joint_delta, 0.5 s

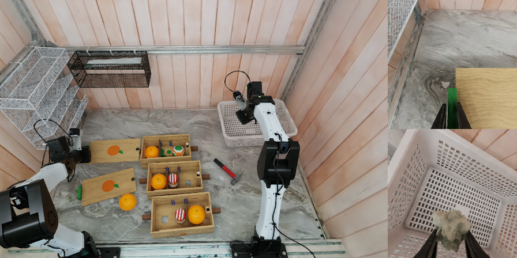R joints -1 125 118 -52 0 -30, 546 -319 156, 51 -1 -86, 41 -88 26, 34. L joints 20 88 47 1 12 11, 408 413 103, 77 6 -64, 6 -100 -2, 11. Camera -119 -62 882, 63 -1 -77, -2 -100 0

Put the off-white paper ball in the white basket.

R500504497497503498497 L500500500500500500494
